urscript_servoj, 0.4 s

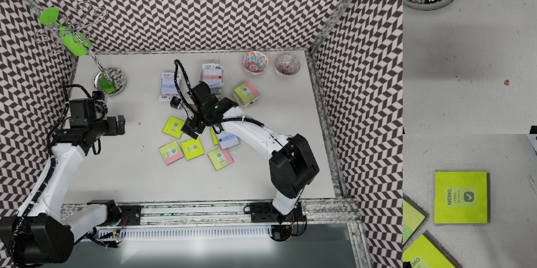R joints 39 107 82 -36 -12 -22, 335 13 111, 23 45 -86, 90 -44 1, 94. L joints 0 72 51 -34 -1 0, 327 305 138, 56 0 -83, 0 -100 0, 94. Camera 3 -25 891, 34 0 -94, -2 -100 0
servoj([0.6822, 1.8734, 1.4380, -0.6314, -0.2029, -0.3903]) # right
rq_move(2) # right
servoj([-0.0075, 1.2570, 0.8978, -0.5996, -0.0114, 0.0039]) # left
rq_move(1) # left

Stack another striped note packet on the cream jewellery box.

servoj([0.7134, 2.0210, 1.5479, -0.8198, -0.4824, -1.0588]) # right
rq_move(0) # right
rq_move(0) # left
